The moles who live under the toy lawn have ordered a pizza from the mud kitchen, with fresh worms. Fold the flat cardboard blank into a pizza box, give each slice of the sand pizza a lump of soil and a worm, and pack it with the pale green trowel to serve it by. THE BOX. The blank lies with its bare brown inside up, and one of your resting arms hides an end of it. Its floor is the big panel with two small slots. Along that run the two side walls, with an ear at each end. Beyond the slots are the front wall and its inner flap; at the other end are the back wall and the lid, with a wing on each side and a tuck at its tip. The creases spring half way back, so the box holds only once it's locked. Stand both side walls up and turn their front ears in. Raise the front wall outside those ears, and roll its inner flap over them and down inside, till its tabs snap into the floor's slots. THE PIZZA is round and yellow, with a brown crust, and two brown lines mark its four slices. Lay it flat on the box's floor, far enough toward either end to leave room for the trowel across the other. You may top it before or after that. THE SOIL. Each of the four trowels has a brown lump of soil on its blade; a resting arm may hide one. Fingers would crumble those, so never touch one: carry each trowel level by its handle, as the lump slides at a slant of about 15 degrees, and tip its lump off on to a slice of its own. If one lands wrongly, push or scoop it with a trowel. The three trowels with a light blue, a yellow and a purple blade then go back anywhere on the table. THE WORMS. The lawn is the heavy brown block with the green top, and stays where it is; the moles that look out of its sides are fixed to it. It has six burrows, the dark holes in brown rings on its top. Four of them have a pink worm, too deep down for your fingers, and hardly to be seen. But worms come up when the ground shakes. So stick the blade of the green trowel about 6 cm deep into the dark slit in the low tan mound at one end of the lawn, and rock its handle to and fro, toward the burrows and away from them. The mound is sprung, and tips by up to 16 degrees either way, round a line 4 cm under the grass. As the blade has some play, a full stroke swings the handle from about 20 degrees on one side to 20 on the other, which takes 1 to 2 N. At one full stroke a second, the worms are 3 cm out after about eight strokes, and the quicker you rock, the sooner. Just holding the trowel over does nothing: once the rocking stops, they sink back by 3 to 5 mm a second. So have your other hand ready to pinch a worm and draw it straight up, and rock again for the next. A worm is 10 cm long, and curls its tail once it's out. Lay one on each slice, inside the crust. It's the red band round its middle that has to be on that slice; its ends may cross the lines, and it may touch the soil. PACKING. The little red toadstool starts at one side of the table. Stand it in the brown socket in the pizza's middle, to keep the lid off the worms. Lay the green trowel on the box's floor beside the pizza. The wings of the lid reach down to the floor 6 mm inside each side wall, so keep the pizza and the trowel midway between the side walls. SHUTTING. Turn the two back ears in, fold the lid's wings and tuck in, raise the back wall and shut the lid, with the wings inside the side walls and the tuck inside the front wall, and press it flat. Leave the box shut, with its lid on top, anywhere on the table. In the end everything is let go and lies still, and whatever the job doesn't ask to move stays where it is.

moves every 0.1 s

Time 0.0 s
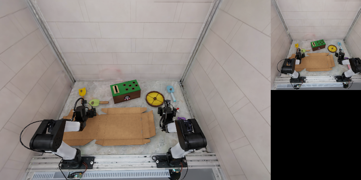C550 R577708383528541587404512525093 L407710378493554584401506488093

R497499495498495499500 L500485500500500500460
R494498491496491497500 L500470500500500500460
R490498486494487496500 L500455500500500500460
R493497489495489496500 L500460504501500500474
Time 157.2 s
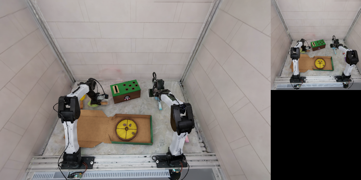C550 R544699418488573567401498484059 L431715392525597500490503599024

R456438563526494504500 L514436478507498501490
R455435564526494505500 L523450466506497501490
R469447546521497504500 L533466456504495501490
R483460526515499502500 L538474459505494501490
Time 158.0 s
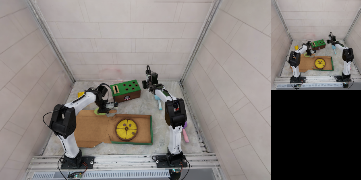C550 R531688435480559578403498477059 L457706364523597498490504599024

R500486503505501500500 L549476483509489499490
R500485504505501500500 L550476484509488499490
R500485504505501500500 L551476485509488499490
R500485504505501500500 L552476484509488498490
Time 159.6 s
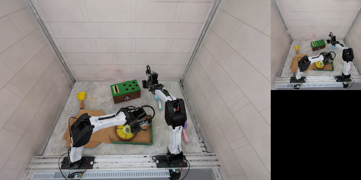C550 R531687436481558579403498477059 L513709333526596506476501597024

R499489501 L516463519512495474490
R499489501 L522456522512496477490
R499490501 L524464521509496483490
R499489501 L516478516506496490490
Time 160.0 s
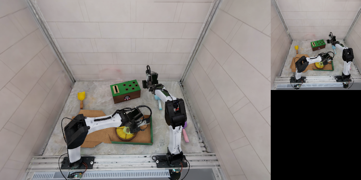C550 R531687436481558579403498477059 L515707334537592510475499597024

R499489501 L510481514505496492490
R499490501 L508482513505496493490
R499490501 L508482513505497494490
R499490501 L508481512504497494490
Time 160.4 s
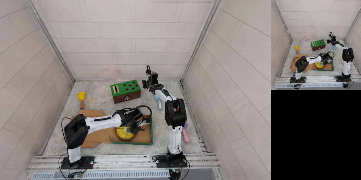C550 R531687436481558579403498477059 L515707335538592511475499597024

R499490501 L508480513505497494490
R499490501 L508480513505497494490
R499490501 L508480513505497494490
R499490501 L508480513505497494490
R499490501 L508480513505497494490
R500491501 L507481512504497494490
R500490501 L507482511504497495490
R500491501 L506483509504498495490
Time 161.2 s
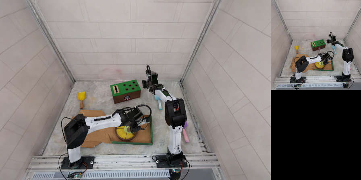C550 R531687436481558579403498477059 L516707336540591512473499596024

R500491501 L506484507504498496490
R500491501 L505484506503499496490
R500491501 L504485505503499497490
R500491501 L504485505503499497490
R500491501 L504485506503499497490
R500491501 L504485506503499497490
R500491501 L504485505503499497490
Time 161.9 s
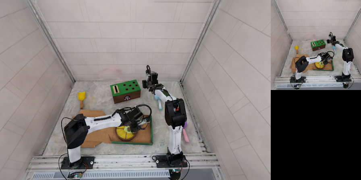C550 R531686436481557580403499477059 L516706336540591512473499596024

R500492500 L504485505503499497490
R500493500 L504486505503499497490
R500495499 L504486505503499497490
R500495499 L504486505503499497490
R500495499 L504486505503499497490
R500496499 L504486505503499497490
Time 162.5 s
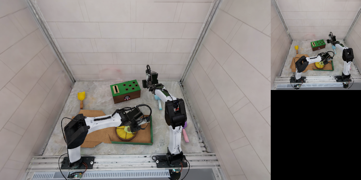C550 R531685436481557580403499477059 L516706337541590512473499596024

R500496499 L503487505503499497490
R499496499 L502488503502499498490
R499496499 L501491502
R500496499 L501493502
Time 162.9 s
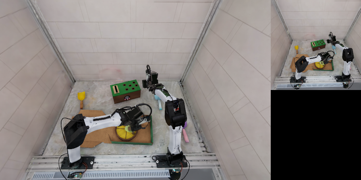C550 R531685436481557580403499477059 L517704337542590514472498596024

R500496499 L500495501
R500496499 L500495500
R500496499 L499495500
R500496499 L499495500
R500496499 L499495500
L499496500
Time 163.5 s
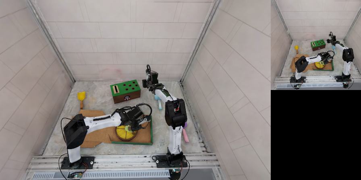C550 R531684436481556580403499477059 L517704337542590514472498596024

L499496500
R500502500 L499495500
R499502500 L499496500
R500502500 L499496500
R500502500 L499496500
R500503500 L498496500502500495490
R500502500 L496496499503500491490
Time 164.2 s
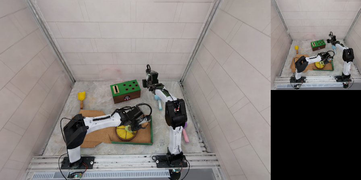C550 R531684436481556581403499477059 L517703338544589515472497596024

R500502500 L494498499503500488490
R500503500 L495500499503500487490
R500503500 L498501499502501486490
R500502500 L500499497502501485490
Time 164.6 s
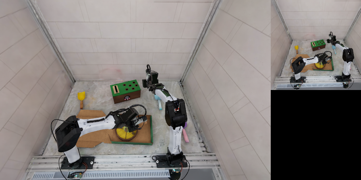C550 R531684436481556581403499477059 L513703338552583519470497595024

R500502500 L501496497502501484490
R500503500 L501493497503502484490
R500502500 L501491497503502483490
R500503500 L500490497503502483490
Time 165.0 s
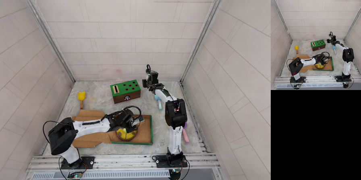C550 R531684436481556581403499477059 L511701337563575522470498595024

R500503500 L499489497503502483490
R500503500 L499488497503502484490
R500502500 L499488497503502483490
R500503500 L498487496503502483490
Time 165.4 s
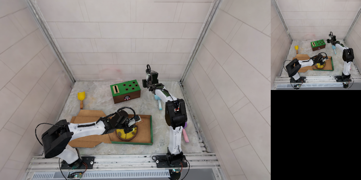C550 R531684436481556581403499477059 L509698337572565524469499595024

R500502500 L497487495504502482490
R499502500 L496485495504502481490
R500502500 L495483495505503479490
R500502500 L494481496505503478490
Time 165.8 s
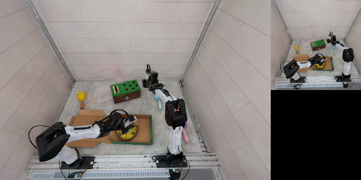C550 R531684436481556581403499477059 L505696336581553526468501595024

R500503500 L493480495505503477490
R500502500 L493478494506503477490
R499502500 L496479494506503480490
R500503500 L498479495505503483490
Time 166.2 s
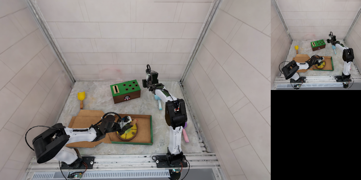C550 R531684436481556581403499477059 L501692335588537528468503595024

R500502500 L501481496504503487490
R500502500 L500485495503503491490
R500502500 L500477495502503495490
R500503500 L499466494501503497490
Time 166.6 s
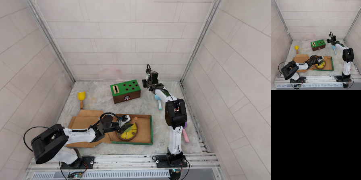C550 R531684436481556581403499477059 L501686335591529529469503595024

R500503500 L495454504500502496490
R500502500 L492448514499501494490
R500502500 L486452529497500493490
R500502500 L482458535495500492490
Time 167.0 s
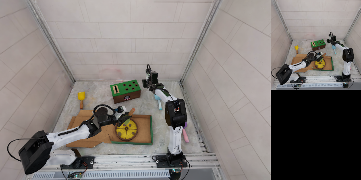C550 R531684436481556581403499477059 L497666343593519533466503594024

R500502500 L481460542494502490490
R500502500 L482459544495503488490
R500502500 L483462548496505487490
R500502500 L484467550497506486490
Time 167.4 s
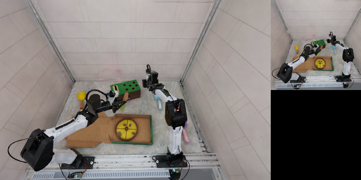C550 R531684436481556581403499477059 L488651362593508537462510592024

R500502500 L482471554499506486490
R500502500 L481471556501506486490
R500502500 L478475558504507486490
R500502500 L476479559506507487490
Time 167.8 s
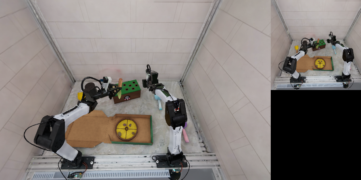C550 R531684436481556581403499477059 L479642383593495537464515592024

R500502500 L474491560507507489490
R500502500 L473500559507506491490
R500502500 L473514557508506494490
R500502500 L474525555508505495490
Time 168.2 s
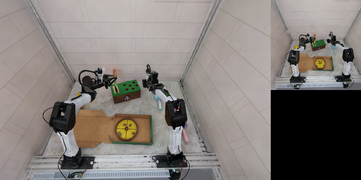C550 R531684436481556581403499477059 L468642405592484535467512594024

L480535542507505497490
L487542530505504499490
L496539513503504500490
L502533503503503500490
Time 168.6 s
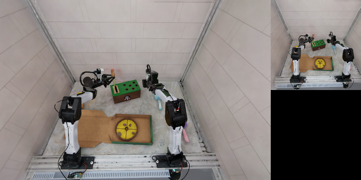C550 R531684436481556581403499477059 L462653416593481532469509595024

L503522499503503500490
L502516499
L502515500
L502516501
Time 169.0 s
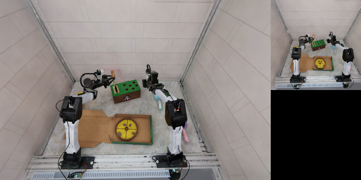C550 R531684436481556581403499477059 L463653415593479530471505595024

L502516502
L502517503
L502518503
L502518503
L502518503
L502518503497500501490
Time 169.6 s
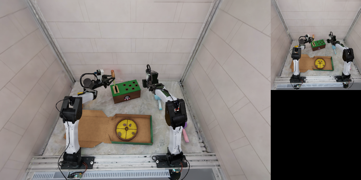C550 R531684436481556581403499477059 L463653414593479529471505596024

L502518503497500501490
L502516503
L501515503
L501515503
L502523504496500501490
L503531505494500501490
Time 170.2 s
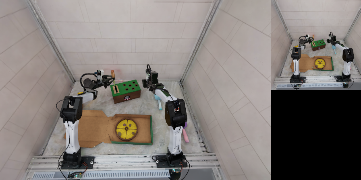C550 R531684436481556581403499477059 L463654415593479530471505595024

L503530505495500501490
L503525504496500501490
L502511501499500501490
L501499498501500500490
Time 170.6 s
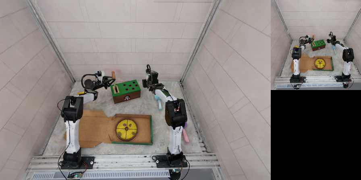C550 R531684436481556581403499477059 L463658416593480530471508595024

L501499498
L501499498
L501499498
L501499498
L501499498
L501499498
L501499498
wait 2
L501505501
L502509502
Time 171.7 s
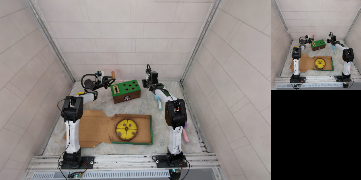C550 R531684436481556581403499477059 L463657415593480530471507595024

L502514503
L502519505
L501524506
L501530506
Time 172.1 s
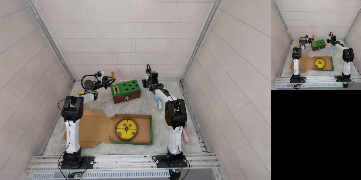C550 R531684436481556581403499477059 L463658415593479530471505596024

L501533506
L501533505
L501533504
L501534504
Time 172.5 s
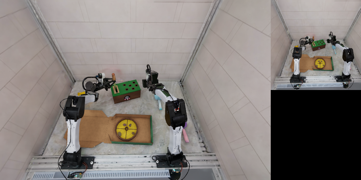C550 R531684436481556581403499477059 L463663416593479530471505596024

L501535503
L501536503497500501490
L501537503497500501490
L501539503496500501490
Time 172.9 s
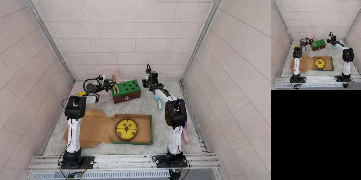C550 R531684436481556581403499477059 L463667416593478529471503596024

L501535503495500501490
L500532504494499501490
L499528505494499501490
L499527505494499501490
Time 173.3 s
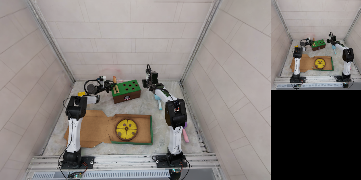C550 R531684436481556581403499477059 L464669415594478528472502596024

L499527505494499501490
L499527505494499501490
L499527505494499501490
L499526506493499501490
L498522506493498500490
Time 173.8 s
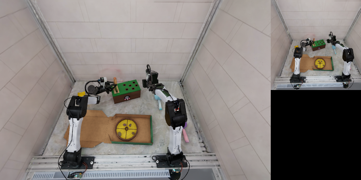C550 R531684436481556581403499477059 L465673415594480527473503596024

L497514506494497500490
L496505506497497499490
L496496505
L496493504
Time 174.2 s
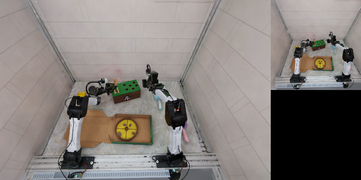C550 R531684436481556581403499477059 L465677415594482528473508596024

L497493504
L497493504
L496493504
L496492504
L497492504
L497492504
L496492504
L496492504501498499514
L496492504501498499507
L499491506498490502505
L503490508495483506500
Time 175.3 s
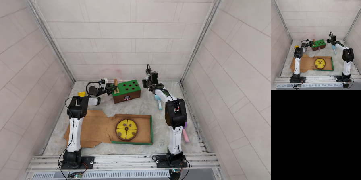C550 R531684436481556581403499477059 L464679416593483533468509594030

L506486509493477510500
L509480510492474512500
L509481511493472513500
L505483512492471514500
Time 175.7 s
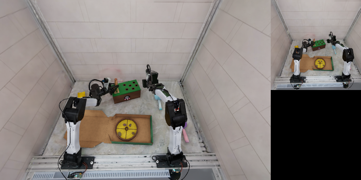C550 R531684436481556581403499477059 L468678418584498555446514583030

L499486512492470515500
L494488511491470515500
L491488508491470515500
L490487505491470514500
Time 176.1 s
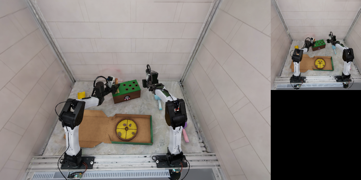C550 R531684436481556581403499477059 L469678422564517575423512563030

L489486503491470514500
L488484502491470514500
L515482498503487525500
L541481491514505537500
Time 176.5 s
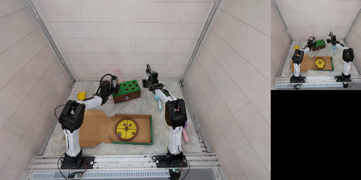C550 R531684436481556581403499477059 L471680422542533585411498545030

L537480491514510530500
L527478495512510519500
L489480504501496492500
L461480510493484470500
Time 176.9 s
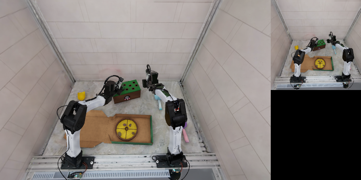C550 R531684436481556581403499477059 L475680421538537585414480547030

L442480511488475454500
L429479510487470445500
L448476505492477457500
L470477502497486472500
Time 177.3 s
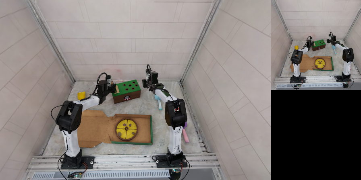C550 R531684436481556581403499477059 L458681424533536588406522526030

L508475500507501499500
L535472498514513521500
L558472493521524537500
L576474490525530546500
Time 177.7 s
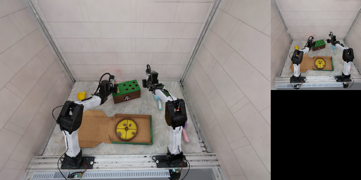C550 R531684436481556581403499477059 L467679422536535586407502537030

L558479492520524535500
L534481496514515521500
L491481504502498493500
L464479509493486470500
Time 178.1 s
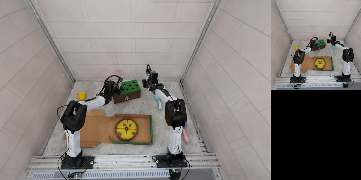C550 R531684436481556581403499477059 L475680421537537585413481546030

L444480510489477454500
L429479509487471446500
L447476505492478458500
L469478503496485472500
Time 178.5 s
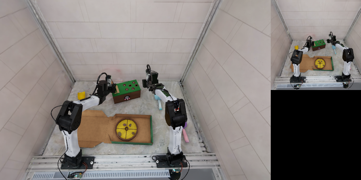C550 R531684436481556581403499477059 L458681424533535588406522527030

L507476500506501500500
L534474497513513521500
L557473493521523537500
L575474490525530546500
